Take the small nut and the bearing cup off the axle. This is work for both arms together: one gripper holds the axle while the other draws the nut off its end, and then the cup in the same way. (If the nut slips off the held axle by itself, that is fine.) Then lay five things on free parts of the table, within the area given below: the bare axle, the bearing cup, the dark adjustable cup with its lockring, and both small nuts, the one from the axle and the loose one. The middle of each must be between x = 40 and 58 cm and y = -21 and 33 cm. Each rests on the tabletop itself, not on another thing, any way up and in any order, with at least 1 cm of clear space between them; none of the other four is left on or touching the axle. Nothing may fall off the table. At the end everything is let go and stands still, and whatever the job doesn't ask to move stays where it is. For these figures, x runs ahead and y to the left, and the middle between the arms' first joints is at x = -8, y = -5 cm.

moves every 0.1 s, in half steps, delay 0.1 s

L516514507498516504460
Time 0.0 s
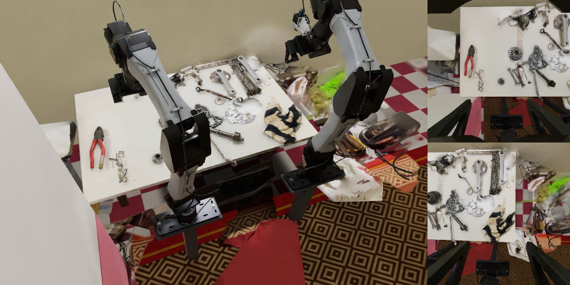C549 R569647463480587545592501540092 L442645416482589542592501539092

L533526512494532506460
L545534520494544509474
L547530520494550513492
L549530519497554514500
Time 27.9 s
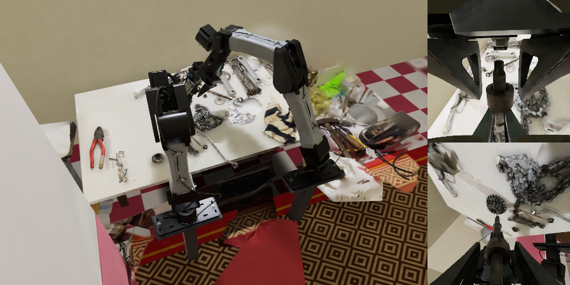C549 R476679464445583489569537438057 L477683467544544578571536439015

hold
R501500502500500500460
R501500502502500499460
R500500500500500500465
R502500499500500500468
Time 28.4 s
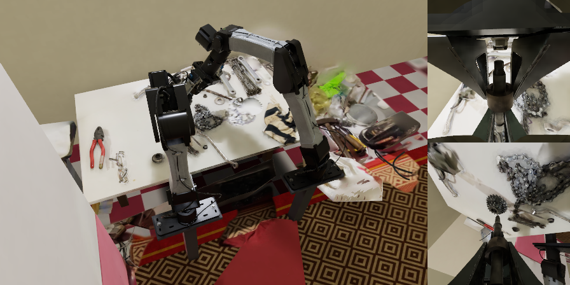C549 R476679464445583489569538438033 L477683467544544578571536439015

R503500501500500500468
R503500501500500500468
R502500499
R502500499
R501500502
R502500499
R513484502
R523466503
R536442506
R545422508
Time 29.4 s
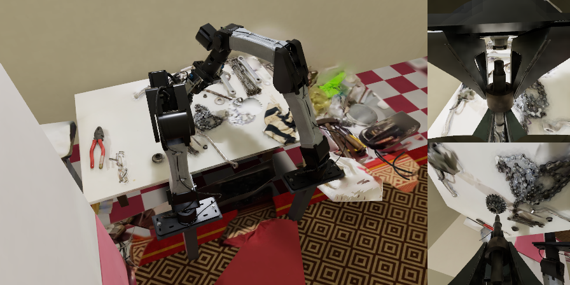C549 R478677464447584488570535438033 L479682467548543577569535437015

R549410515506498506490 L488506500498494504490
R550398521506498510490 L476516498495488508490
R539426537517488508490 L440532501481478519490
R528456553529480506490 L405552506467470530490
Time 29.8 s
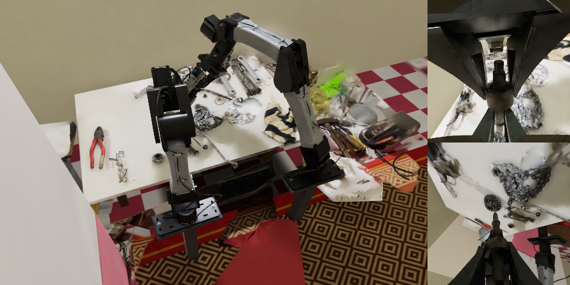C549 R484669464450586488572534440033 L485674468555537575565536434015

R521492569539472502490 L376572508456462539490
R524516581544472495490 L358578509454460544490
R524542589547472488490 L366558514461466547490
R511572575542470481490 L397510523474480546490
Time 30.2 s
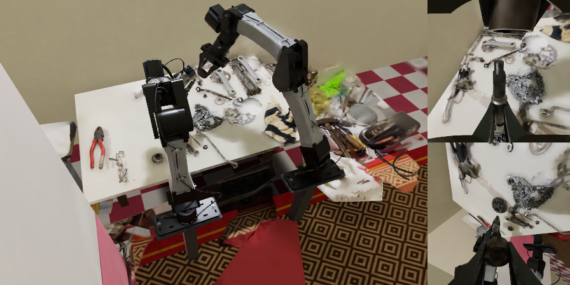C549 R486666472448585496577545455033 L470685468538562568572527436015

R499580571541468479490 L410500522477488542490
R496578566543468478490 L412512516473488540490
R491572562543468478490 L404526512469488538490
R488570554543468478490 L399530510468488536490
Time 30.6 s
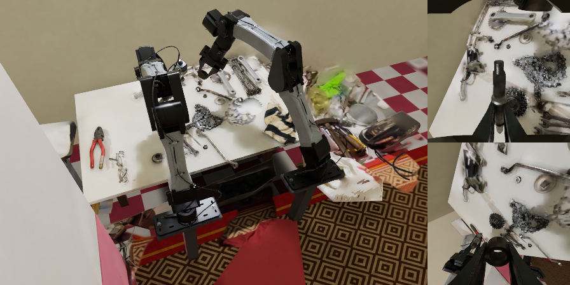C549 R485676483453588509585548479033 L455685472518580558571530437015

R493558535530476480490 L423524507477492528490
R491562527525476480490 L421524506480492529490
R487570529527476479490 L422528503476492526490
R487568529524480481490 L425528504477492523490
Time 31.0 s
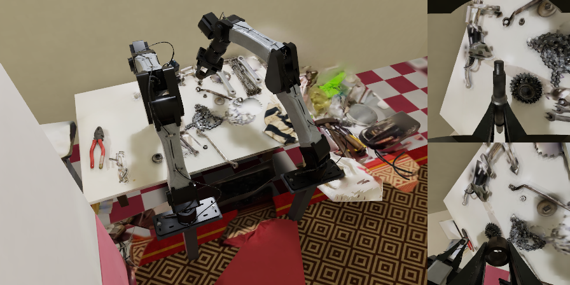C549 R481680488455587519588547498033 L444688475505587548571531436015

R488576523524478478490 L418536503473490526490
R484580524526478477490 L414538501472490527490
R486578520523480477490 L424534502475492525490
R488584519522480475490 L417536499472492527490
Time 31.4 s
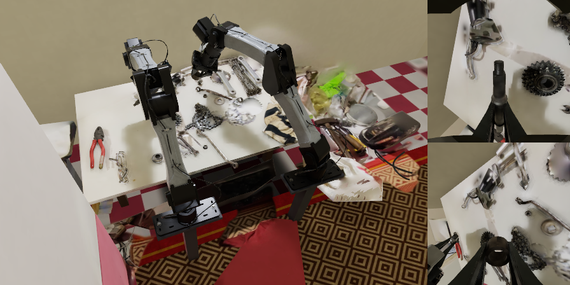C549 R477684491455586526589543513033 L434692477495592539571530436015

R486586523527478474490 L412538497470490528490
R491580520523482477490 L422534498474492527490
R494592518515484475490 L433552494475494520490
R494598518510488475490 L445562491476496515490
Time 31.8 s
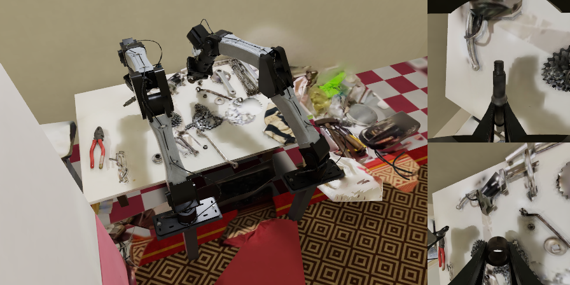C549 R473691494457584533590535527033 L423698479484595527571530436015

R494590518506492480490 L457558491480498510490
R493576519505494485490 L470558485483498506490
R490554518505496490490 L477548486486500504490
R489542521505498492490 L481540488490500503490
